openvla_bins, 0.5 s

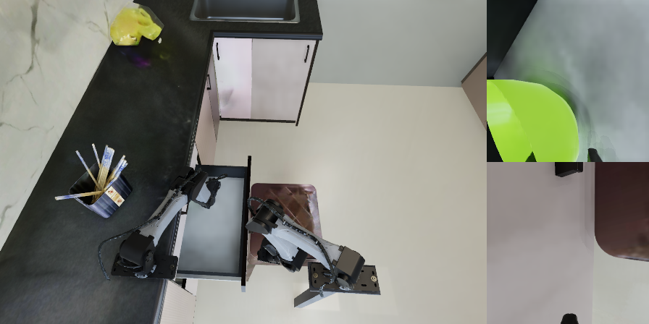R 70 397 1162, -51 22 83, 84 33 43, 0. L -255 164 1404, -52 -8 85, 56 72 41, 31. Camera 907, -1 -54 -84

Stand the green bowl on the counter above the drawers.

127 127 128 128 127 128 0 126 128 128 128 127 127 0
